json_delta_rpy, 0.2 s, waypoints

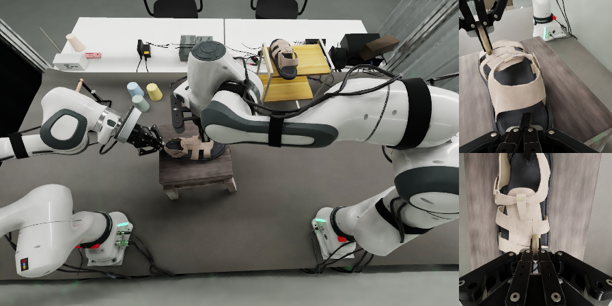R 303 72 341, -1 14 -99, 99 17 1, 5. L 270 215 304, -20 -76 -62, -96 27 -3, 1. Camera -22 -8 932, 40 -3 -92, -2 -100 2

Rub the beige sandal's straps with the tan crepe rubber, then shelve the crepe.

{"right": {"position": {"x": -1.9, "y": 35.0, "z": 3.7}, "rotation": {"roll": 0.4, "pitch": 1.1, "yaw": -0.5}, "grip": 0.00}, "left": {"position": {"x": 0.9, "y": 2.6, "z": -29.8}, "rotation": {"roll": 2.9, "pitch": 0.4, "yaw": 0.0}, "grip": 0.00}}
